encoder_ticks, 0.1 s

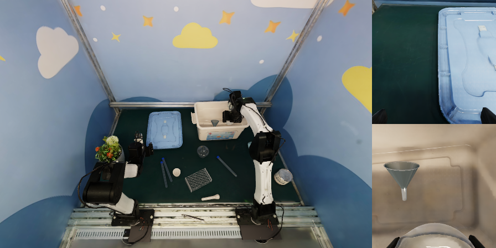R joints 8 132 129 -68 0 9, 519 -236 137, 33 5 -94, -1 -100 -6, 64. L joints -2 90 23 39 -6 -3, 382 313 70, 87 9 -48, 10 -100 -1, 96. Camera -119 50 884, 64 -1 -77, -1 -100 0
2136,3549,3518,1278,2049,2148,64,2030,3070,2311,2488,1975,2011,96

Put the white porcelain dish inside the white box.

2138,3658,3565,1292,2039,2141,59,2030,3070,2311,2488,1975,2011,96
